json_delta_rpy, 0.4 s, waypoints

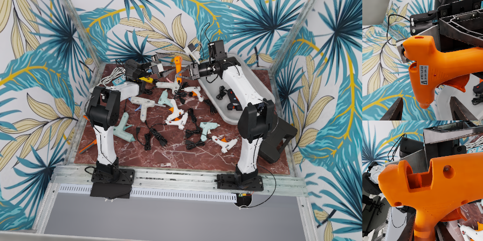R 380 6 323, -10 96 -25, 69 -11 -72, 24. L 454 34 328, 18 -95 24, -59 -30 -75, 57. Camera -188 -31 951, 48 2 -88, 5 -100 0

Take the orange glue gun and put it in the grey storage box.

{"right": {"position": {"x": 64.4, "y": -107.4, "z": -4.8}, "rotation": {"roll": -9.9, "pitch": -19.4, "yaw": -15.2}, "grip": 0.00}, "left": {"position": {"x": -18.3, "y": 84.3, "z": -64.1}, "rotation": {"roll": 3.5, "pitch": 30.8, "yaw": 17.0}, "grip": 0.63}}
